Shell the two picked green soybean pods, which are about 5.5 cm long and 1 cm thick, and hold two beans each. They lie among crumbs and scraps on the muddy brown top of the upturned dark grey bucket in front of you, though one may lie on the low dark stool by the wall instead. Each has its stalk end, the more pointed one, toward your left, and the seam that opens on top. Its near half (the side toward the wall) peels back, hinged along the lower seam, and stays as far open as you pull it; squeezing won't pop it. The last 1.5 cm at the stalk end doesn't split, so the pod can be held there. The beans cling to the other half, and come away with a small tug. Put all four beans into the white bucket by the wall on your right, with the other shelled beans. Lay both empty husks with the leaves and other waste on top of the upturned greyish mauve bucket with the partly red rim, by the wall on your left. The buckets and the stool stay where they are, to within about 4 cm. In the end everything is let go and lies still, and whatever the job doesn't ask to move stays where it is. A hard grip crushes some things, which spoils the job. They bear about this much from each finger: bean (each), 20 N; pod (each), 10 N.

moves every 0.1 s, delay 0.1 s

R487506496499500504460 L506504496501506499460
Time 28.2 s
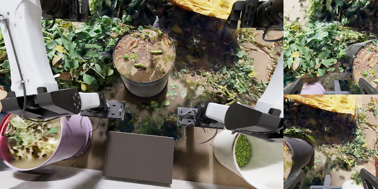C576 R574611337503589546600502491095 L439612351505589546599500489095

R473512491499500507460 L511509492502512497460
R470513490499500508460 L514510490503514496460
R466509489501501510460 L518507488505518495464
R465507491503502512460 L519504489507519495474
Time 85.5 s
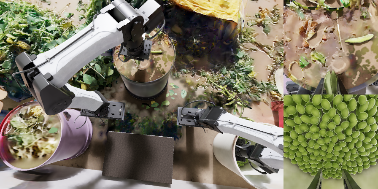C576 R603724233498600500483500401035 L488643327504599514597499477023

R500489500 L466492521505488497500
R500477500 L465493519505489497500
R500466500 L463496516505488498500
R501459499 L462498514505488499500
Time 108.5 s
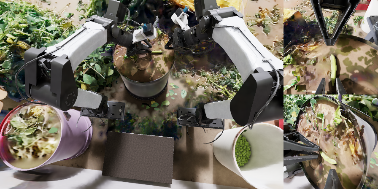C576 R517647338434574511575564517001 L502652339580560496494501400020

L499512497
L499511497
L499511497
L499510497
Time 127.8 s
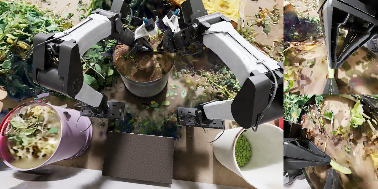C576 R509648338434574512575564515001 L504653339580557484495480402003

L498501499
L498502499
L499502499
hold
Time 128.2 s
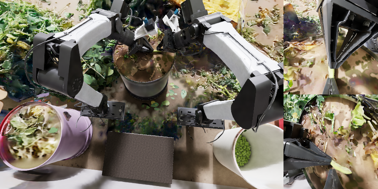C576 R509648338434574513575564516001 L504653338580557484495480402003

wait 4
R501502501
R501503502
R502505502
R502507501
R503509500
R504510500
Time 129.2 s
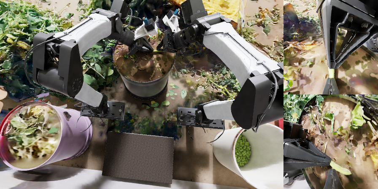C576 R509649338434574513575564516001 L504653338580558484495480402003

R505509501
R506509502
R504507502
R503506501
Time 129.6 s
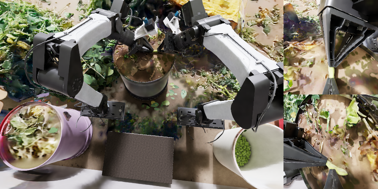C576 R510650338433574513575565516001 L504653338580558484495480402003

R503506501
R503506501
R503506502
R503506501
R503506501
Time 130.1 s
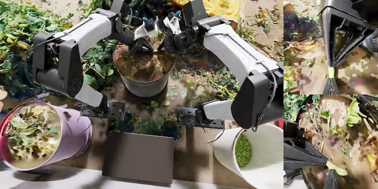C576 R510650338433573513574565517001 L504653338580558484495480402003

R503506501
R503505501
R502505501
R502505501
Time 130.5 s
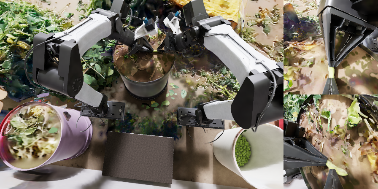C576 R510650338432572512573566518001 L504653338580558484495480402003

R502505501
R502505498
R503506495
R503506493497501498500
R503507490496501498500
R503507487493501497500 L499500500
R504508484491501497500
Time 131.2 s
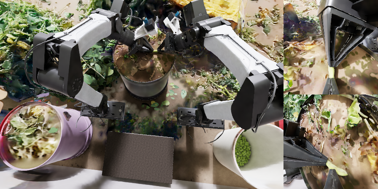C576 R510650338431572513573566518001 L504653338580558484495480402003

R504508481488501497500
R504509478486501497500
R505509476486501497500
R505509474486501497500 L500499500
R505509474487501497500
R505508477488501497500
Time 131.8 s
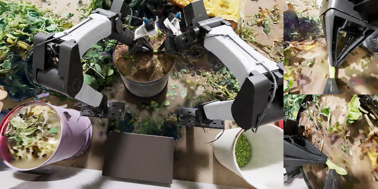C576 R510651337431572511573567517001 L504653338580558484495480402003

R504508479489501497500
R504507480489501497500
R504507480490501497500
R504507480490501497500
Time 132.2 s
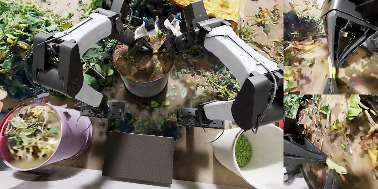C576 R510651336431572511573567517001 L504653338580558484495479402003

R504507481490501497500
R504507484491501497500
R502503491495501499500
R499498496
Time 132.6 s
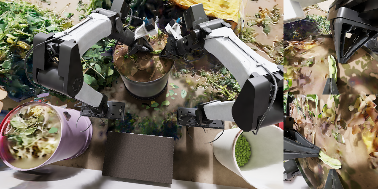C576 R512653332434575507575565510001 L503653338580558484495479402003

R499498497
R498498497
R498499498
R498498499
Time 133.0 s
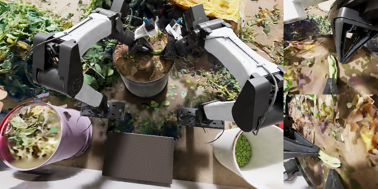C576 R512653332434575506575565509001 L503653338580558484495479402003

R498498499
R498499499
R497493500
R496488501
R495486503496499500500
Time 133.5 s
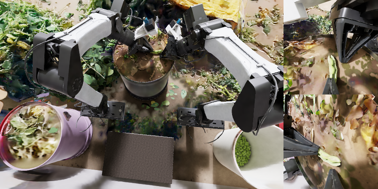C576 R512653331434575505575565508001 L503653338580558484495479402003

R494484507493499500500
R493484515491500501500
R493484518491500502500
R492485518490500503500
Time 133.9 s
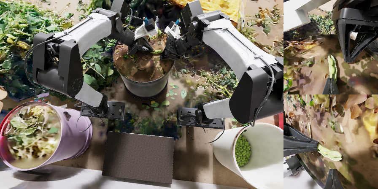C576 R512652329437578494578563499001 L503653338580558484495479402003

R492485517489500504500
R491486517494500506500
R491488518499500506500
R492488517504500506500
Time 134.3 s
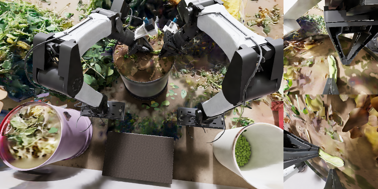C576 R511652331439577482579560489001 L503653338580558484495479402003

R492488518506500506500
R492488518507500507500
R492489518507500507500
R492489519508500507500
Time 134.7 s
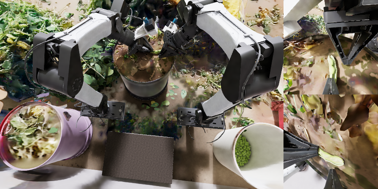C576 R511651331439577480579560488001 L503653338580558484495479402003

R493489519508500506500
R494491517507500505500
R496494513506500504500
R498498507503500502500
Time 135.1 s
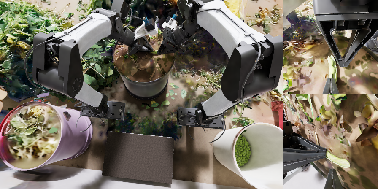C576 R509649334436575483577563491001 L503653338580558484495479402003

R499499503
hold
hold
hold
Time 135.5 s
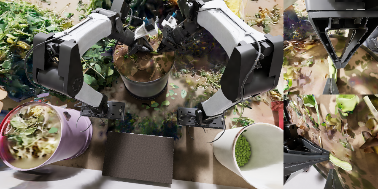C576 R509649335435574485576565492001 L503653338580558484495479402003

hold
R501503500
R501505501
R503507501
R504509500
R506510499
R506512498
R506513495
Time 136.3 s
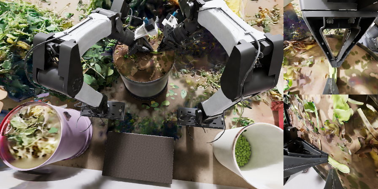C576 R510649337435574486576565493001 L503653338580558484495479402003

R506513493
R504510492
R504510492
R504510493
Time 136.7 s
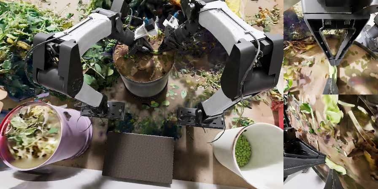C576 R510650337433573486574567493001 L503653338580558484495479402003

R504510493498500497500
R504509493498500497500
R504509493498500497500
R505509493498500497500
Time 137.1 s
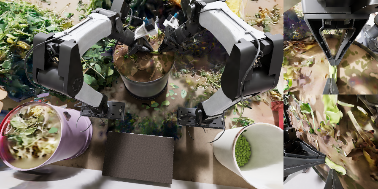C576 R510650337432572486573567492001 L503653338580558484495479402003

R505509493498500496500
R505509494498500496500
R505509493498500495500
R505509493498500495500
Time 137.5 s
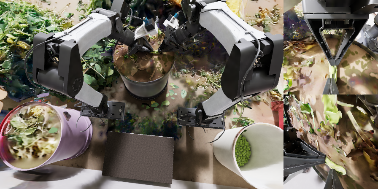C576 R510651337432572487573568492001 L503653338580558484495479402003

R505509493498500496500
R505508494498500496500
R504508493497500496500
R505508493497500496500
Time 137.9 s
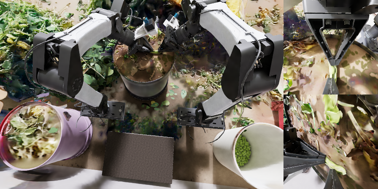C576 R510651337431572487573568493001 L503653338580558484495479402003

R505508493497500496500
R505508491497500495500
R505507489497500495500
R505508487497500495500
R506509486497500496500
R506509487496500495500
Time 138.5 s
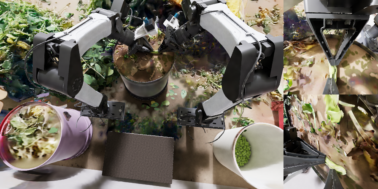C576 R510651337431572489572569494001 L503653338580558484495479402003

R506509487495500495500
R505509488494500495500
R505509488494500495500
R505509487494500495500
R505509488494500495500
R505509488494500495500
R505509488494500495500
R505509486494500495500
R506509484494500495500
R506510482494500495500
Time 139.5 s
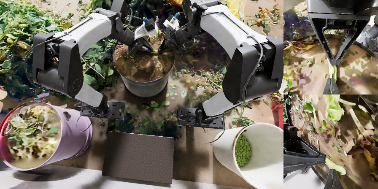C576 R510651337431572490572569495001 L503653338580558484495479402003

R505510481494500495500
R505509484494500495500
R504507487495500495500
R504506489495500495500
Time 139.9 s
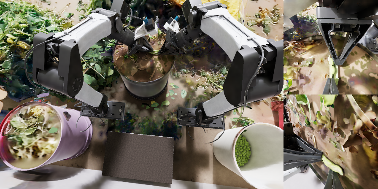C576 R511652334431572489572569495001 L503653338580558483495479402003

R504506490496500495500
R504506490496500496500
R504506490496500496500
R504506490495501496500
R504506490495500496500
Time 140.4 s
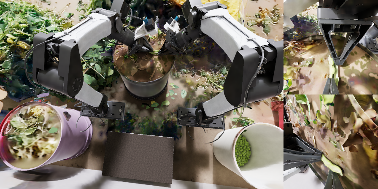C576 R511652334431572489573569495001 L503653338580558483495479402003

R504506490495500496500
R505506491495500496500 L500499499
R505507492495500496500 L500499498
R505507493495500496500 L500498498
R506508493495500496500 L500498497
R506509494495500496500 L500497497
R506509495495500496500 L500496497
R506509495495500496500 L500496496
R506509495495500496500 L500495496
R506509495495500496500 L500495495
R506509495495500496500 L500495495
R506509495495500496500 L500495495
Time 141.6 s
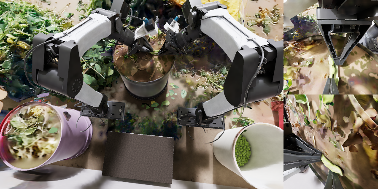C576 R511652334431572489573569495001 L503653338580558484495480402003

R506509495495500496500 L500495495
R506509495495500496500 L500495495
R505508495495500496500 L500496495
R505508495495501496500 L500496495
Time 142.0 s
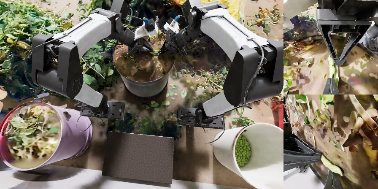C576 R511652334431572489573569495001 L503653338579559484495480402003

R505508495495501496500 L500496496
R506508495496501496500 L500497496
R506508496496501496500 L500497497
R505507496496501496500 L500498497
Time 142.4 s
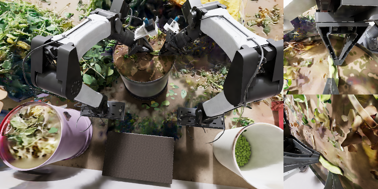C576 R511652334432572488573568495001 L503652338579559485496481402003

R504507496496500496500 L500498497
R504507496496500496500 L500498497
R505507496496501496500 L500498498
R505507496497501496500 L501499498
R505507496497501496500 L501499499
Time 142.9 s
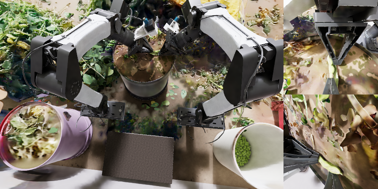C576 R511652334432572487573568494001 L503652337579559484496480402003

R505507496497501496500
R505507496497501496500
R505507496497501496500
R505507496497501496500
R505507497497501496500
R502499498497501496500
R500491500497501496500
R500485501498501496531
R499480503499500497531
R499483504503499492517 L501499501501500500520
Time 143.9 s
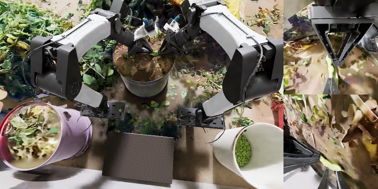C576 R511651333434574485575565492023 L503652336579559483496478402003

R498487507505499488500 L501499502501500499520
R493485512510497487500 L496492504503500499511
R492484515511497487500 L490486504503500499500
R492485517511497487500 L476483506502494502514
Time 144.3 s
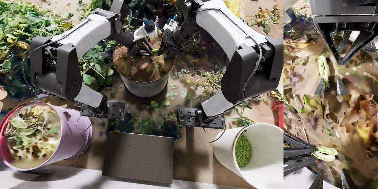C576 R513650331449584481586550494032 L502652335579559482496476403022

R492486517511498487500 L465480509503487505514
R492487515510499492500 L472484507504489505507
R492487515510499493500 L469489506503487508500
R491486516510499492500 L464495506500485511500
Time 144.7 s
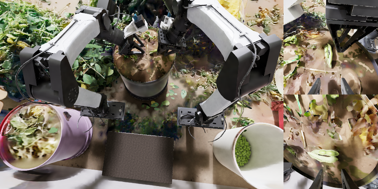C576 R513650333467593483594534501032 L494647337578561491507476403036

R488486517510499495500 L467498507500486510500
R487486517510499495500 L463497507500484511500
R489486516510499493500 L461497506499483512500
R488486516510499496500 L466498507499485510500
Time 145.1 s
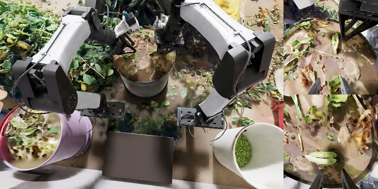C576 R513649334480597486598520505032 L484646338574568501524476406036

R487486515510499495500 L464497507500484511500
R489487515510499493500 L461495508500483512500
R487487515510499495500 L466494508501485510500
R487489514510499495500 L462492509501484511500
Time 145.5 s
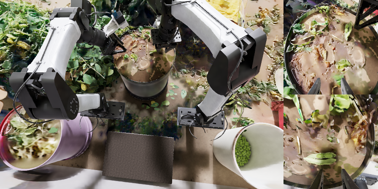C576 R513649335494599489599507510032 L473646339566574511542476413036

R489489514510499494500 L459492509500482512500
R488489514509500497500 L465493509501485511500
R487493513508501501500 L462492509501484512500
R488497511507502505500 L459493508500483513500
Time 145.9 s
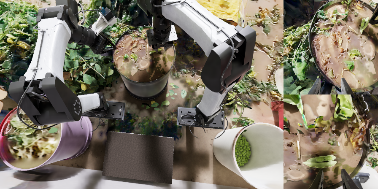C576 R513649336506600493599495514032 L463644341557580520558478421036

R487496511506502507500 L463493509501484511500
R486496510506501507500 L460492509501483512500
R486495510506501508500 L457491509501482513500
R486495510506501508500 L462491509501485512500
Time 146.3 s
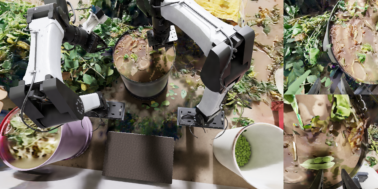C576 R513649336508599493599493513032 L452643342546585526571482432036

R486495510506501508500 L462491509501485512500
R486494511506501508500 L464493508500485512500
R486494511506501508500 L462493508500484512500
R486494511506501508500 L470494508501488509500
